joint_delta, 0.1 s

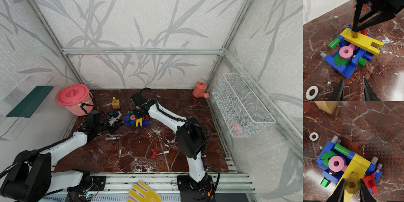R joints 42 117 98 -41 5 8, 392 26 125, 44 28 -85, 53 -85 -1, 24. L joints -11 79 35 4 37 27, 322 140 114, 49 -71 -51, -82 -57 0, 27. Camera -53 -57 797, 64 0 -77, 0 -100 0

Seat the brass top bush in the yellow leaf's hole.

R500500491510500501490 L500500500500501500501
